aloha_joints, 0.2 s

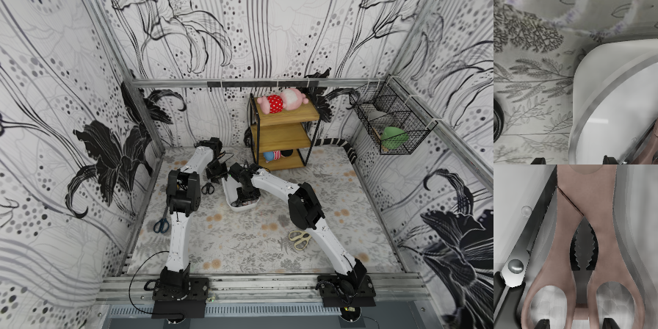R joints 46 147 129 -68 4 32, 370 51 26, 12 1 -99, 23 -97 1, 35. L joints -11 137 119 -70 13 -26, 458 182 67, 2 -20 -98, 25 -95 20, 34. Camera -128 62 893, 64 -1 -77, -1 -100 -1
[-0.192, 2.383, 2.074, -1.215, 0.218, -0.456, 0.38, 0.794, 2.559, 2.259, -1.183, 0.073, 0.563, 0.40]

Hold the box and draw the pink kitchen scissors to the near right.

[-0.200, 2.378, 2.021, -1.178, 0.215, -0.463, 0.39, 0.781, 2.570, 2.235, -1.144, 0.059, 0.550, 0.40]
